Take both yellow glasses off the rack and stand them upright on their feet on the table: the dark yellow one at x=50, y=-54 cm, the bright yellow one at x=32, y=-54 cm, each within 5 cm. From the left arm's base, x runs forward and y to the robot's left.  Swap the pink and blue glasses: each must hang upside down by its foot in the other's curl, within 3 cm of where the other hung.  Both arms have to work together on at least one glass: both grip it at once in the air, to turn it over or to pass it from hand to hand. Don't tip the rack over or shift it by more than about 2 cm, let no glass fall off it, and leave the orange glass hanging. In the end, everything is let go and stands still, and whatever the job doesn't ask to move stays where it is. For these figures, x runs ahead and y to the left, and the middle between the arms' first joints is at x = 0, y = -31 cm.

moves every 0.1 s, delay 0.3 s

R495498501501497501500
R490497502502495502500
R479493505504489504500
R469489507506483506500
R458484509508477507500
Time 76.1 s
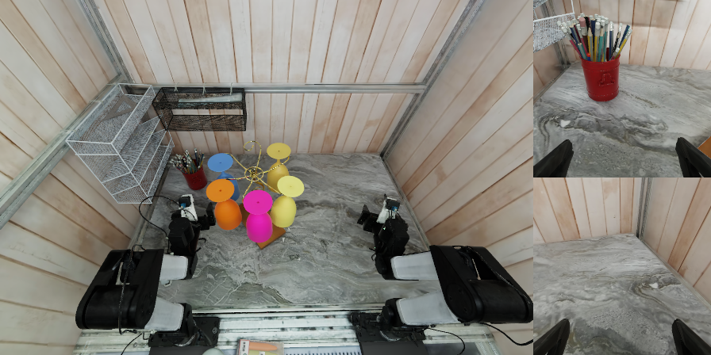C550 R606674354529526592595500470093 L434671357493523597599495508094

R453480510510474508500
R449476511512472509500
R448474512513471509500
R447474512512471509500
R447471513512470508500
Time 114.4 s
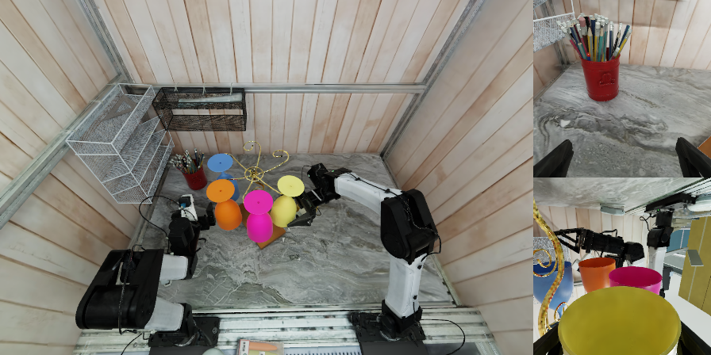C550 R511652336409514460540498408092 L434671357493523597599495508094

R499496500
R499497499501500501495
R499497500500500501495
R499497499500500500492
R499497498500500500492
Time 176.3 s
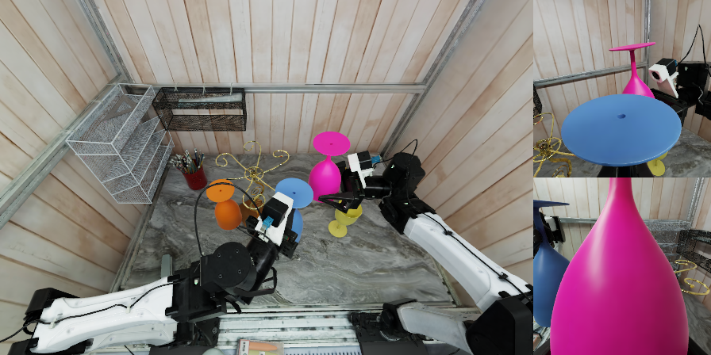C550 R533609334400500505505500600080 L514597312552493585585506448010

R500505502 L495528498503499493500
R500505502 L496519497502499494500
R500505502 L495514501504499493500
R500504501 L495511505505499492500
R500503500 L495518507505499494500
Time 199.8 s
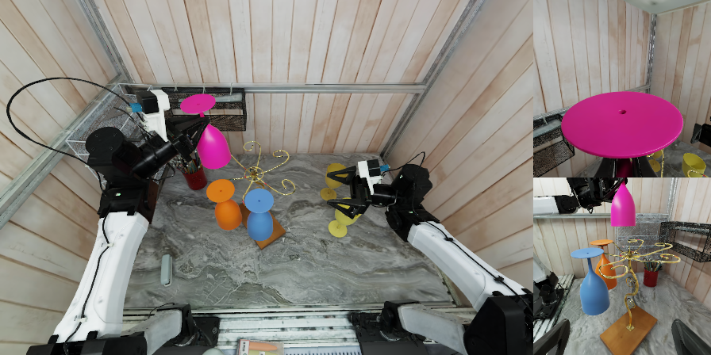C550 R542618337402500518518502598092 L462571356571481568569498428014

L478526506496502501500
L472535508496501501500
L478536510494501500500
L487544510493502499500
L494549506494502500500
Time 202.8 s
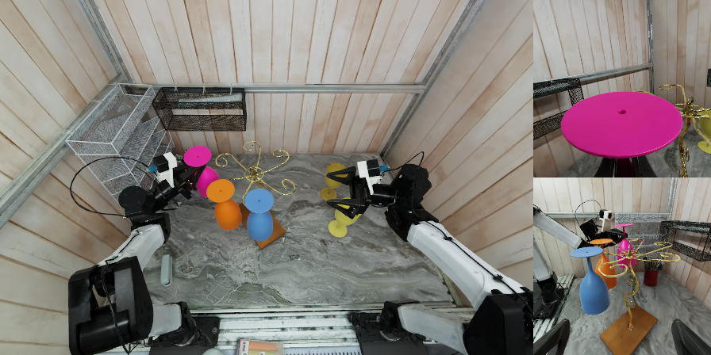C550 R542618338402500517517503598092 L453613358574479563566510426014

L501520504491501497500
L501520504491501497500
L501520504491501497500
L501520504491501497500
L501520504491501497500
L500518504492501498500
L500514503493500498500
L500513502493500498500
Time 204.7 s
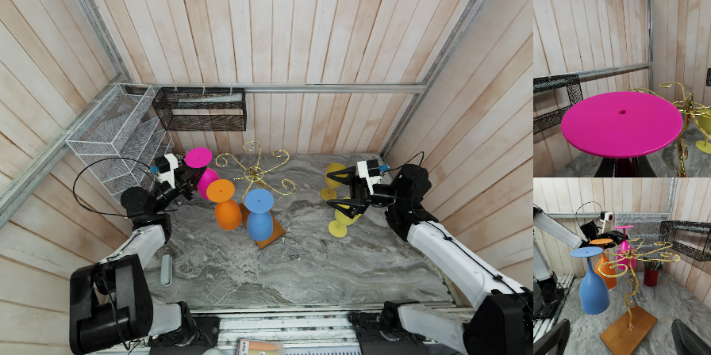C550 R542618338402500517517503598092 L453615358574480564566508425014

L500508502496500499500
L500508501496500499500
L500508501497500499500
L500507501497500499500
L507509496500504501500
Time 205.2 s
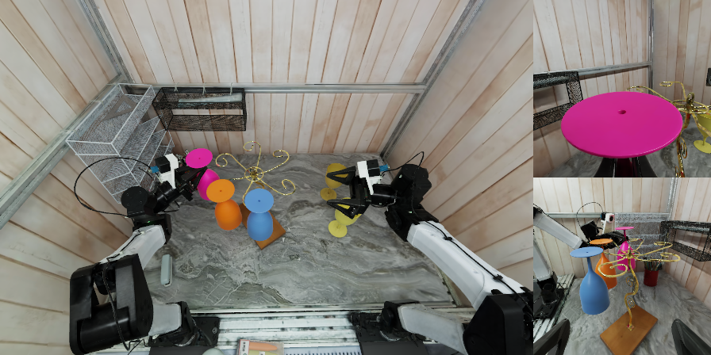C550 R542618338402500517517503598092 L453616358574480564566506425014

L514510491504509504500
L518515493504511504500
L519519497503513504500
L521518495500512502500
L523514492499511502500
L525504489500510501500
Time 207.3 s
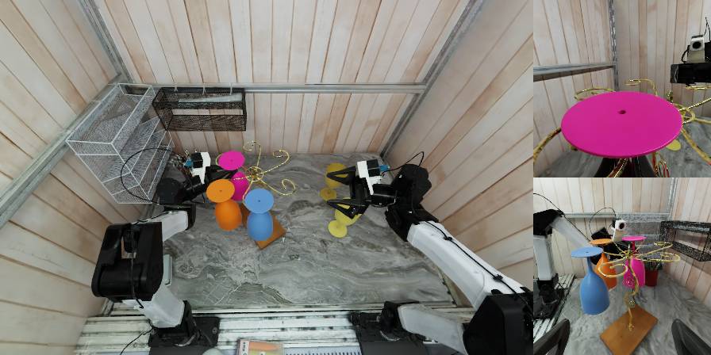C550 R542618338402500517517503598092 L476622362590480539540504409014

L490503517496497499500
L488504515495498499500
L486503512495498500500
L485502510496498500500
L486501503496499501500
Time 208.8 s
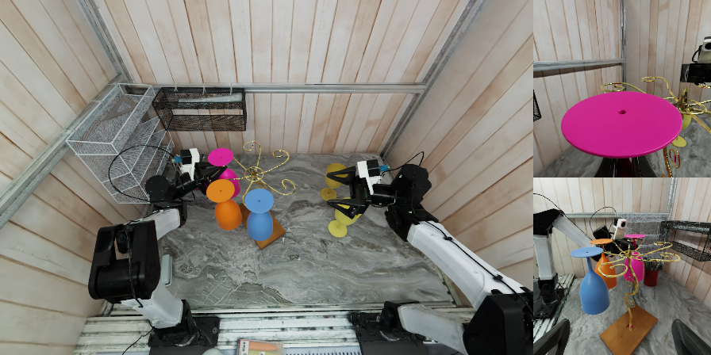C550 R542618338402500517517503598092 L467621363588482544545502411014

L503500491
L501498494
L499499500
L499501501
L499501501
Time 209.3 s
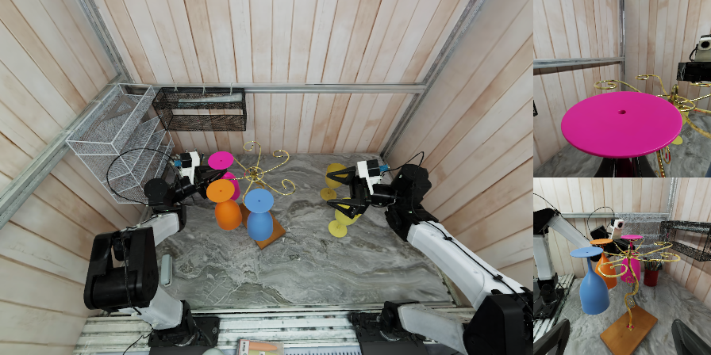C550 R542618338402500517517503598092 L468622361588483544545502411014

hold
hold
hold
hold
hold
L499498500
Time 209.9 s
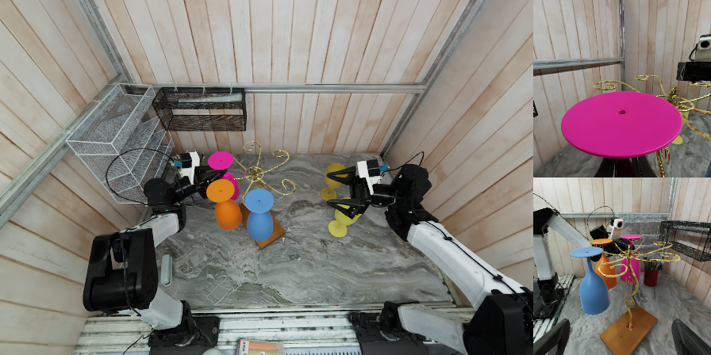C550 R542618338402500517517503598092 L468622361588484545545502411014

L499498500
L499498500
L499498500
L499498500
L499500500
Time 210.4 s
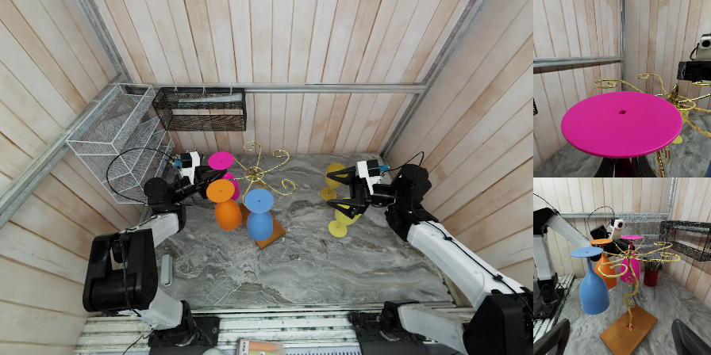C550 R542618338402500517517503598092 L468622361588484545546501411013

L499502499
L499502499501499500514
L500503499501499500510
L499502499501500500522
L499502499501500500515
L495502497500498500509
L490503495499495500500
L481504490498490501500
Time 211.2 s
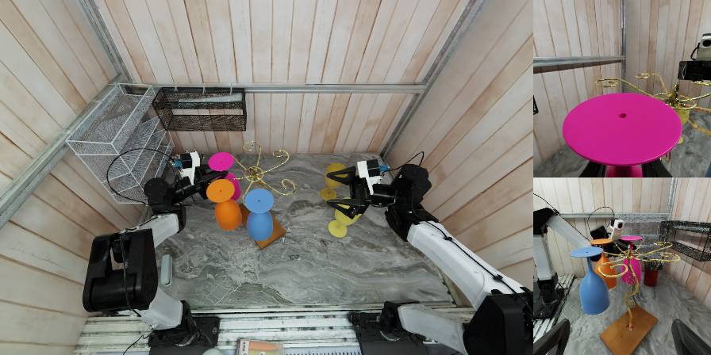C550 R542618338402500517517503598092 L468623361588484545546502411038

L475504489497488501500
L478504492497489501500
L481507495496490501500
L483511497494491500500
L484511497494492500500
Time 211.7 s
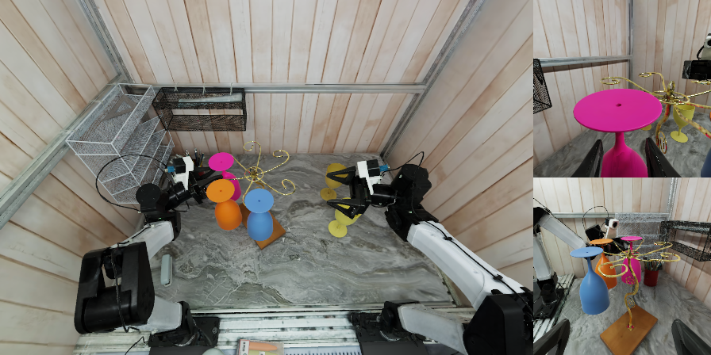C550 R542618338402500517517503598092 L461621357583485554555503416038

L486509498495493500500
L488509499495494500500
L491509499496496500500
L491509499496496500500
L491509498496496500500
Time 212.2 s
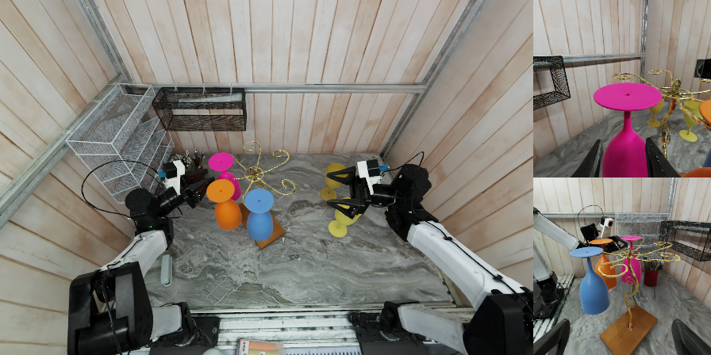C550 R542618338402500517517503598092 L456622355577487562563501422038

L490508497496496500500
L493507498497497500500
L496507499
L498507500
L498507500
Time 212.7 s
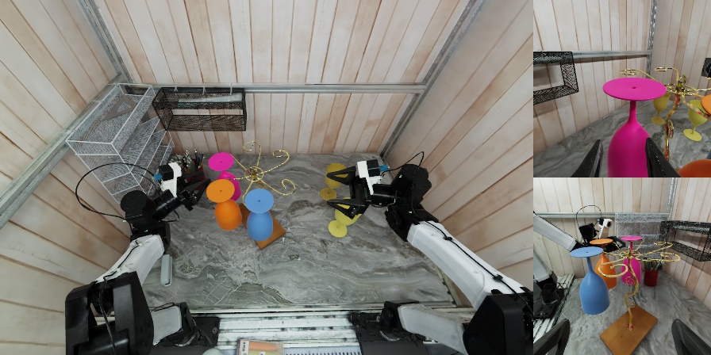C550 R542618338402500517517503598092 L453623354574489567567500426038

L498506500
L498505500
L498505500
L498505500
L499505500
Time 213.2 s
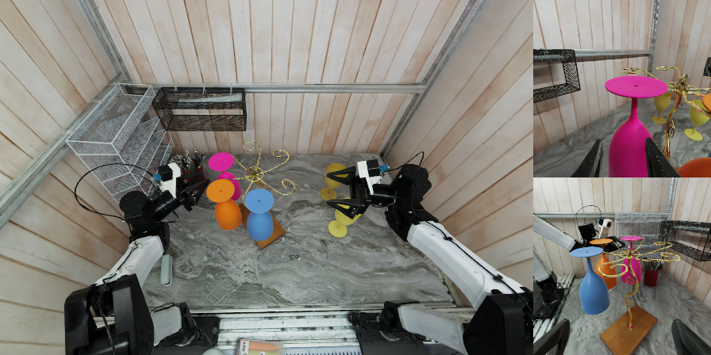C550 R542618338402500517517503598092 L452624354573490567568498426038

L499505500
L499505500
L499504500
L499504500
L499504500
L499504500
L499504500
L499504500
L500504500
L500504500
L500503500
L500503500
L500503500
L500503500
L500503500
L500503500
L500503500
L500503500
L500502500
L500502500
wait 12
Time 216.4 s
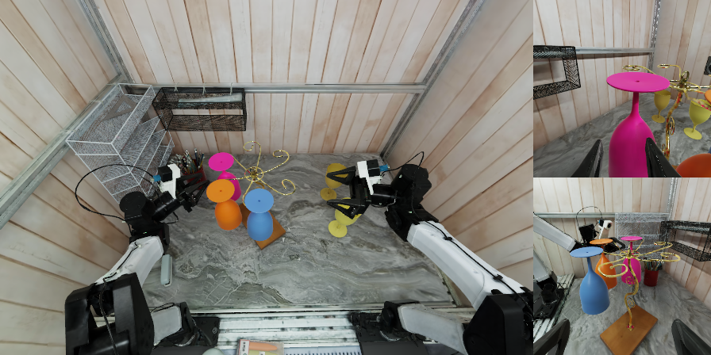C550 R542618338402500517517503598092 L452625354573490567567497426038

done
